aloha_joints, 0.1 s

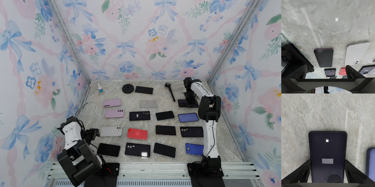R joints 2 144 124 -71 15 93, 483 -330 17, 0 -26 -97, -100 2 0, 76. L joints 38 72 44 -72 12 -41, 133 362 76, -2 -28 -96, 98 -17 3, 91. Camera -117 75 885, 63 0 -78, 0 -100 0
[0.658, 1.252, 0.760, -1.256, 0.213, -0.715, 0.99, 0.034, 2.508, 2.170, -1.238, 0.262, 1.631, 0.83]

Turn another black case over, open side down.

[0.661, 1.259, 0.765, -1.309, 0.215, -0.703, 1.00, 0.034, 2.508, 2.170, -1.238, 0.262, 1.631, 0.39]
